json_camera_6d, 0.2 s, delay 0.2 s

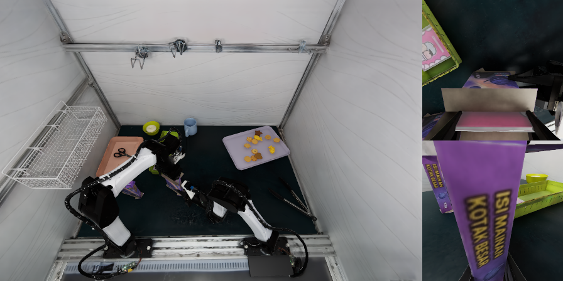R -158 255 925, -84 -34 42, 53 -65 55, 26. L -192 162 861, 6 53 84, 85 42 -32, 72. Camera 927, 1 -63 -78
{"right": {"position": [-0.158, 0.255, 0.925], "rotation": [-0.087, -0.680, -0.728, 0.528, -0.651, 0.545], "gripper": 0.026}, "left": {"position": [-0.192, 0.162, 0.861], "rotation": [0.530, -0.733, 0.426, 0.846, 0.423, -0.325], "gripper": 0.072}}

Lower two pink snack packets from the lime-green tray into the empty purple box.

{"right": {"position": [-0.158, 0.255, 0.925], "rotation": [-0.087, -0.680, -0.728, 0.528, -0.651, 0.545], "gripper": 0.021}, "left": {"position": [-0.194, 0.169, 0.859], "rotation": [0.528, -0.773, 0.353, 0.844, 0.428, -0.324], "gripper": 0.068}}
